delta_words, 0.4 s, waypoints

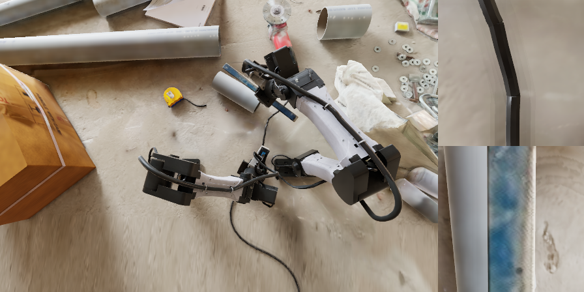R 77 707 276, -33 90 29, 63 -3 78, 24. L 70 828 38, 29 77 58, 89 1 -45, 7. Camera 849, -10 99 12, 100 10 0

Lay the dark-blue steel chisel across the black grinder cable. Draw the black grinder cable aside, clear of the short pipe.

R right 1 down 27 near 108 tipnear 2 ccw 19 close 24 L right 0 close 7
